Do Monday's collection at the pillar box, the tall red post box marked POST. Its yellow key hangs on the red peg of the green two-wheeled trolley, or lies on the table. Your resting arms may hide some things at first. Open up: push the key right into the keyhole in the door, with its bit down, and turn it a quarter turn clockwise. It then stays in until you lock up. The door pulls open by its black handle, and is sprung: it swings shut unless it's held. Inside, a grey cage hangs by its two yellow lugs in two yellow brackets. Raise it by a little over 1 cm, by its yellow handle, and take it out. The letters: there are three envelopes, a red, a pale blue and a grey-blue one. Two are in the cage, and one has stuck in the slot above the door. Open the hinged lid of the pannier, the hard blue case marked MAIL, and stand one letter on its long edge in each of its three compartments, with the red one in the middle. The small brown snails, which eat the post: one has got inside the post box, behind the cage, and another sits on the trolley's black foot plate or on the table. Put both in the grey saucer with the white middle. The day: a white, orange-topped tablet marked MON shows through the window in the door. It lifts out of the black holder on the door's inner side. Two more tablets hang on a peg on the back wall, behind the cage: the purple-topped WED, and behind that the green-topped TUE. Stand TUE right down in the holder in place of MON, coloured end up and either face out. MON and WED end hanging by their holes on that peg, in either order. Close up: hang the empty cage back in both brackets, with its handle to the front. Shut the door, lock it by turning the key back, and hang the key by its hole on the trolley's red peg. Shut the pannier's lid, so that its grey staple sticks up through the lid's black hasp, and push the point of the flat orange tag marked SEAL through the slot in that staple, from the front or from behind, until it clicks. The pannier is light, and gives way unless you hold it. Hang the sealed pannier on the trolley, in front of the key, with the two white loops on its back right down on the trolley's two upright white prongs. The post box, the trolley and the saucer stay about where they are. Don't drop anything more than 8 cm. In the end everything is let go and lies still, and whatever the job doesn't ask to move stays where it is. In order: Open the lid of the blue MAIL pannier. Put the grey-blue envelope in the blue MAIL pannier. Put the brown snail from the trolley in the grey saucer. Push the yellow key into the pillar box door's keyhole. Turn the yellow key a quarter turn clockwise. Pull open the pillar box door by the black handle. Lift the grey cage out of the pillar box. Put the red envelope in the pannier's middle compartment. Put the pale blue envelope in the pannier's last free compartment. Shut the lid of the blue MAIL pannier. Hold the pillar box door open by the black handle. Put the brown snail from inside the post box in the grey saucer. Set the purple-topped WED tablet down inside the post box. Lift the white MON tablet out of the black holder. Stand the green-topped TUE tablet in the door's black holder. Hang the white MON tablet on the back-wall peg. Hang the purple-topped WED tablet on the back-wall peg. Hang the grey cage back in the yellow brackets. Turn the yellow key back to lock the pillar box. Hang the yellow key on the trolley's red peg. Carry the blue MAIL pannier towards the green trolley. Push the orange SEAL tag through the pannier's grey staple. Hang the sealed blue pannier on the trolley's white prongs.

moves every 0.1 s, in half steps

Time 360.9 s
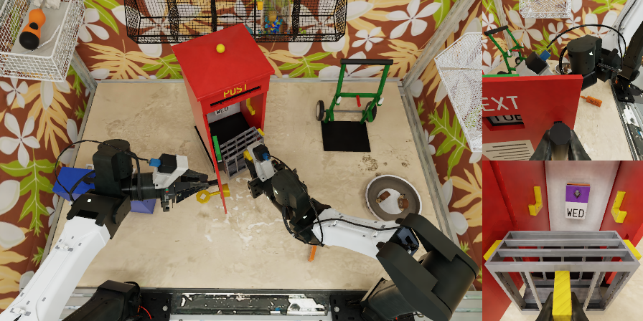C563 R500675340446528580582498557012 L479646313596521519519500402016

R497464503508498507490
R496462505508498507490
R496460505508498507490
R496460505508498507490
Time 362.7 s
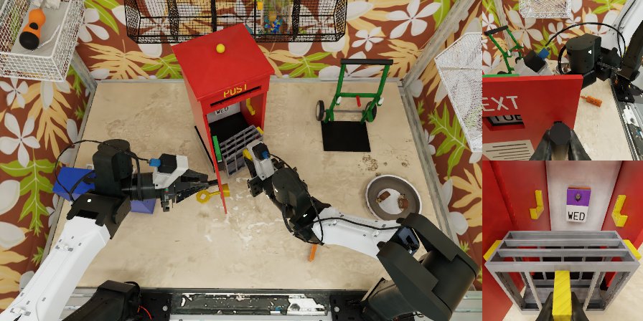C563 R500674341445527579582498557012 L479646313596521519519500402016

R500474500506500506490
R498474499507500504490
R499476497507500504490
R499476497507500504490
R499466496505500506490
R501456496505500506490
R501456496505500506490
R499464496
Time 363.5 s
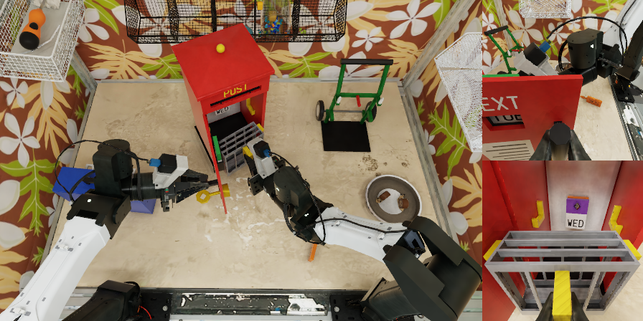C563 R500669341445524580582498557012 L479646313596521519519500402016

R499486496
R499504497
R499510497
R499514497
R499512497
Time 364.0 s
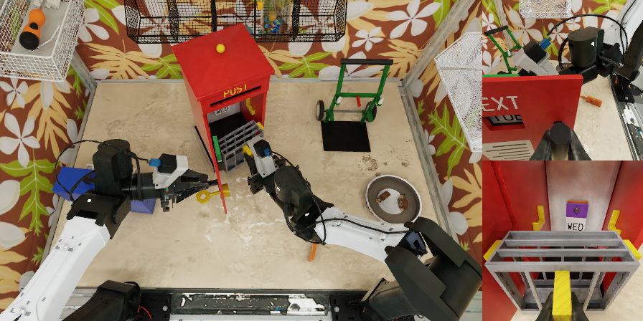C563 R500669341445523580582498557012 L479646313596521519519500402016

R499512497
R499512496
R499510496
R499512496
R499512496
R499512496
R501512496
R501512496
R499512496
R499512496
R499512496
R501512496
R501512496
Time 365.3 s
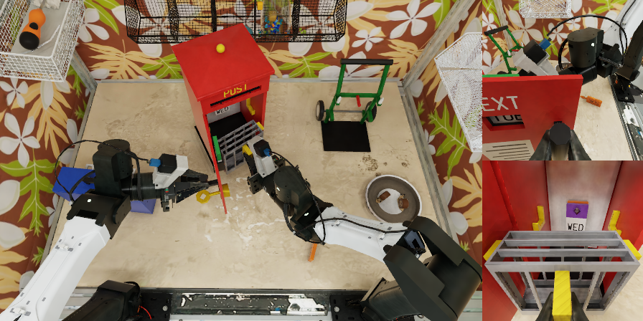C563 R499669342445523580582498557012 L479646313596521519519500402016

R501512496
R501512496
R501512496
R501512496
R501512496
R501512496
R502512494
R502512494
R501510496
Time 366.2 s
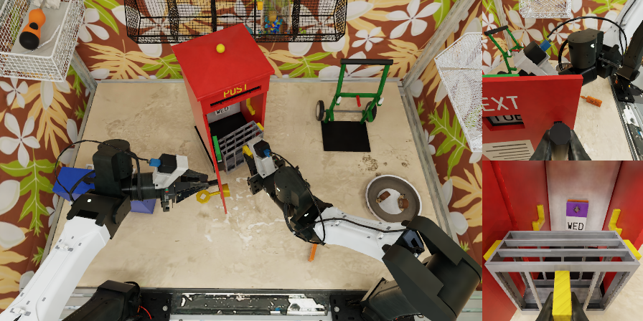C563 R500669341445523580582498557012 L479646313596521519519500402016

R501506498
R501506498
R501506498
R503506499
R503506505
R501504509
R500502513
R502498513
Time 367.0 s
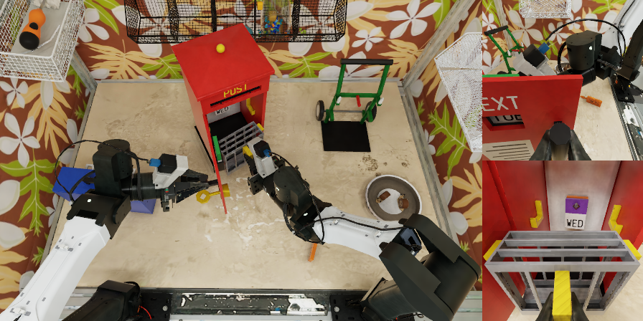C563 R500671342445524580582498557012 L479646313596521519519500402016

R499492516
R494488519
R491486520
R493486521
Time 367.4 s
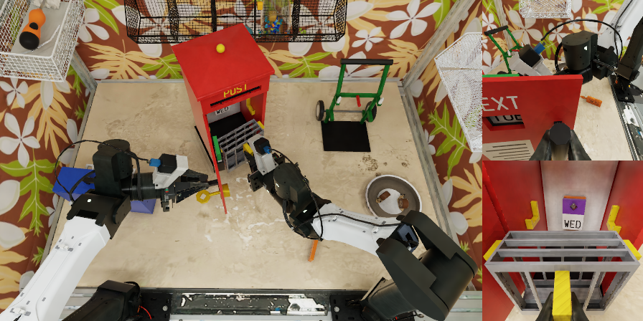C563 R500671344445524580582499557012 L479646313596521519519500402016

R498488520
R498490518
R500492521501500498490
R500492521
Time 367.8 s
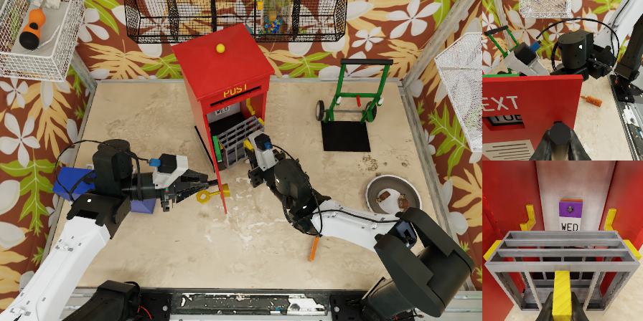C563 R500670347445523580583499556012 L479646313596521519519500402016

R498494518
R498496518501504498490
R495498522501508498490
R497496522501508498490
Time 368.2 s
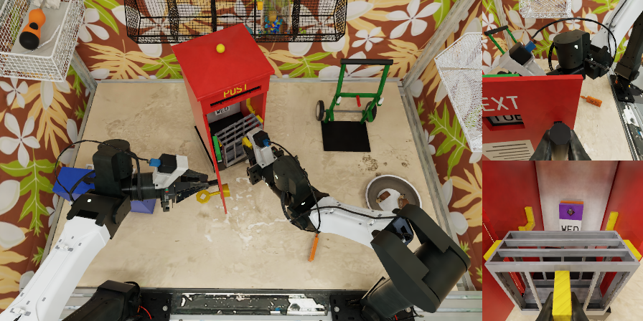C563 R499670349445523580582499557012 L479646313596521519519500402016

R497494522501510498490
R499492523500512500490
R499494523500514500490
R500496525498514499490
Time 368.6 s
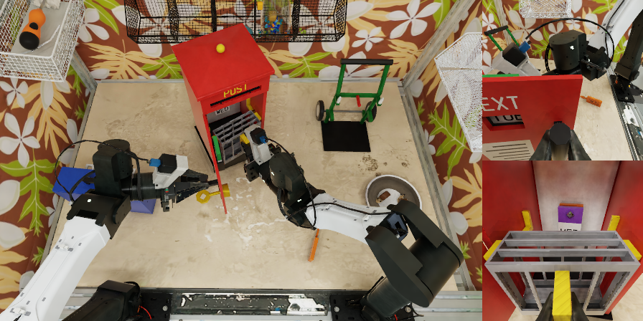C563 R498670351446523581583498556012 L479646313596521519519500402016

R502496526498514499490
R504496527498514499490
R503498524498514499490
R502498526498514499490
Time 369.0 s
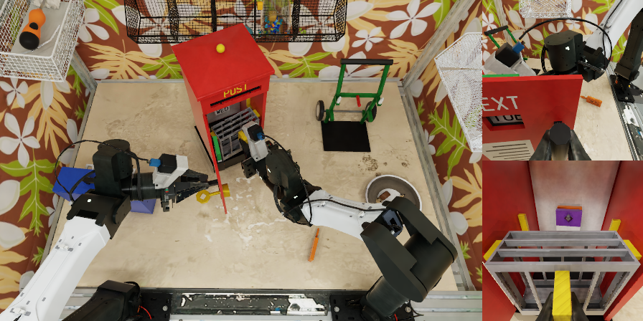C563 R496670353448522582584498554012 L479646313596521519519500402016

R503498524498514499490
R501498523498514499490
R500498521498514499490
R500498521498514499490
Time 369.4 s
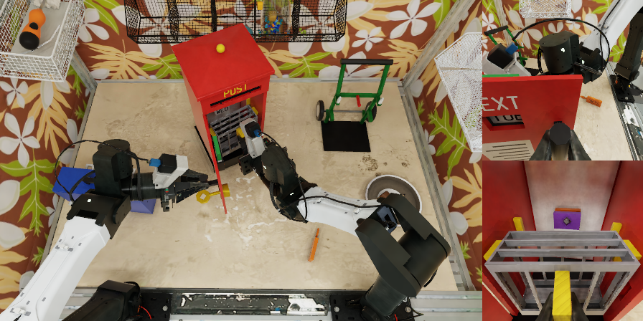C563 R495670355450522583585498552012 L479646313596521519519500402016

R498498520498514499490
R496498520497514501490
R495498517497514501490
R495500517496514501490
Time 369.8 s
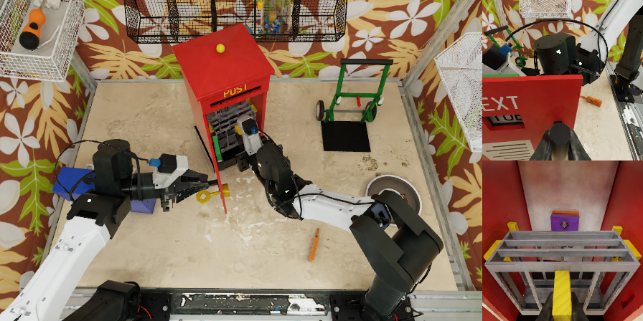C563 R494670358453522585587498549012 L479646313596521519519500402016

R495502517496512499490
R495502517496512499490
R493504515498510499490
R493506517498510499490
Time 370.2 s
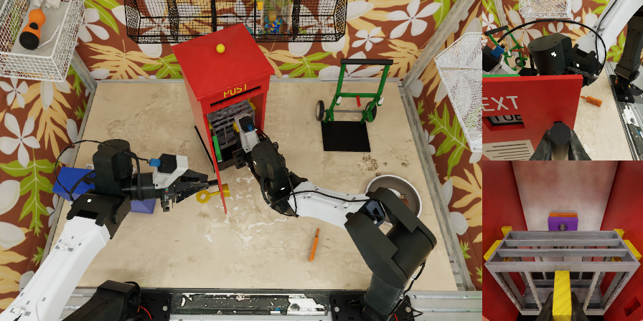C563 R493670360455522587589498546012 L479646313596521519519500402016

R493504515497508501490
R493502517497508501490
R493500517497506501490
R493500517497506501490
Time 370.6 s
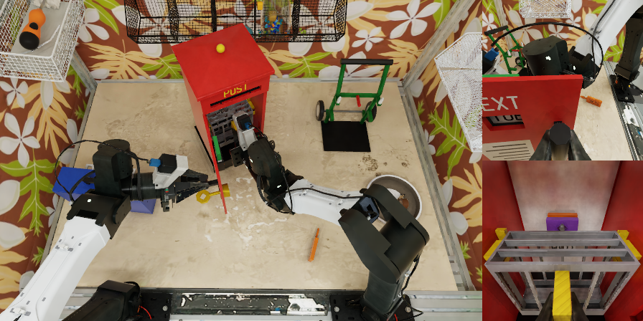C563 R491671362456522587589498545012 L479646313596521519519500402016

R494502511498506499490
R498502506496506499490
R501502504
hold
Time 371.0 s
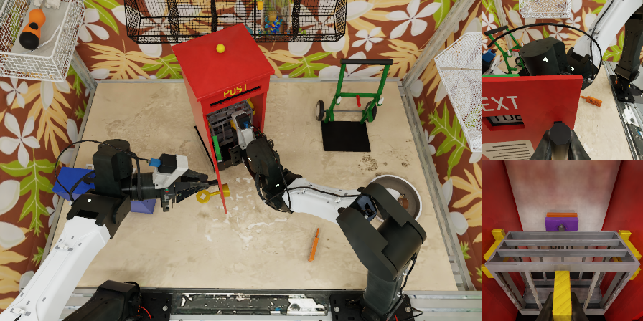C563 R491671362457522588590498544012 L479646313596521519519500402016

hold
hold
hold
hold
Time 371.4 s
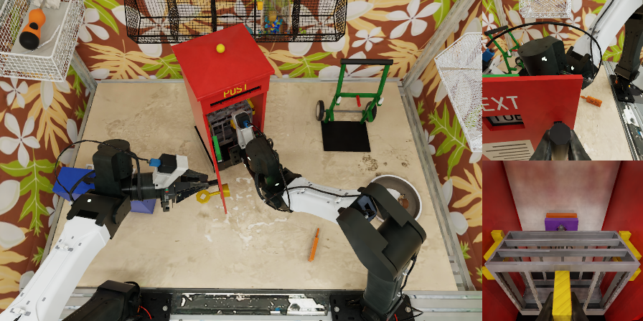C563 R491671363458523588590498544012 L479646313596521519519500402016

hold
hold
hold
hold
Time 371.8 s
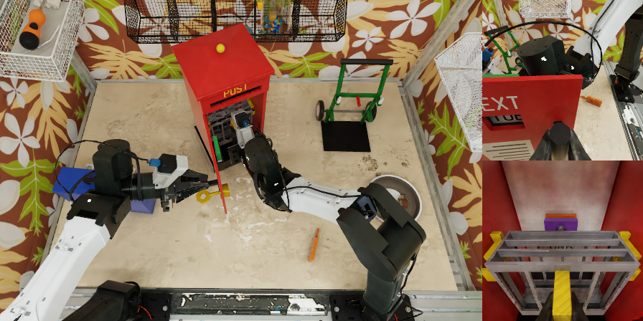C563 R491671363459524588590498543012 L479646313596521519519500402016

hold
R503506499499500497490
R503512499497500497490
R503514499
R505518497494500494490
R505522497494500494490
R505518497494500494490
